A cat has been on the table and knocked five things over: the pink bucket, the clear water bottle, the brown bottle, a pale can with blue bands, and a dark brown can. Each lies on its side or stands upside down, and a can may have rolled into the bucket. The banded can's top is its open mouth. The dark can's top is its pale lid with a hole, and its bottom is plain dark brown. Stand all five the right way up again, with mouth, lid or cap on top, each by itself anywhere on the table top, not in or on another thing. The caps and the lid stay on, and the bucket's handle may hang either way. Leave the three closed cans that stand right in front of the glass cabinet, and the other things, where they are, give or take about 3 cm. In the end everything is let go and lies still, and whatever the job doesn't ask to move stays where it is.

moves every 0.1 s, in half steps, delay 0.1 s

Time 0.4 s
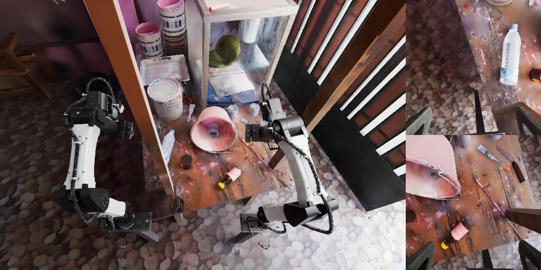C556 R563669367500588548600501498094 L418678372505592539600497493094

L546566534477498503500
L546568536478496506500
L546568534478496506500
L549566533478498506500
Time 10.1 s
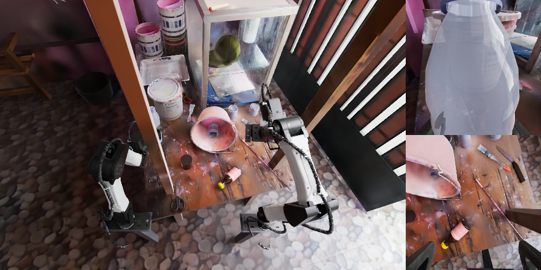C556 R563669367500588548600501498094 L440716414519514597598496481059

L497482501509502504490
L497482501509502504490
L497482501509502504490
L497482501509502504490
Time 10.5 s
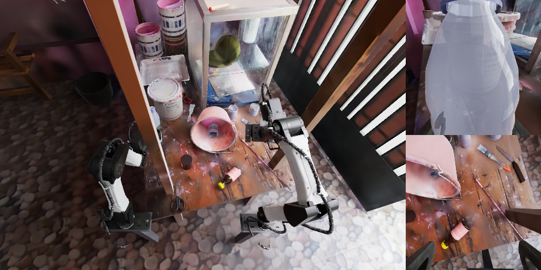C556 R563669367500588548600501498094 L440716414519513597598496481059

L499484502508502501490
L501484503508500501490
L501484503506500500490
L501484503506500500490
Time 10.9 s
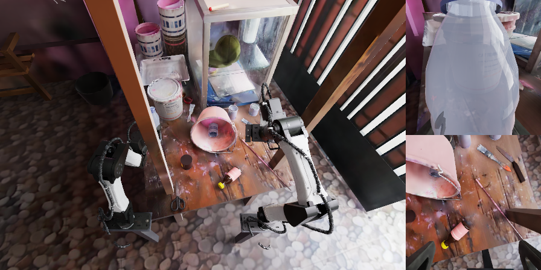C556 R563669367500588548600501498094 L440716414520512597598498480059

L501486503
L502488501
L502490501
L502494501
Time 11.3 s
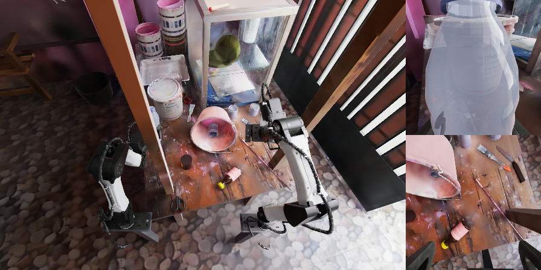C556 R563669367500588548600501498094 L440715414520511597598499480059

L502494501
L502494501
L500496500
L499496502
L499496502
L499496502
L499496502
L499496502
L499496502
L499496502
L505494519510500496490
L508492538519500495490
L512496555527500492490
L511500561532500491490
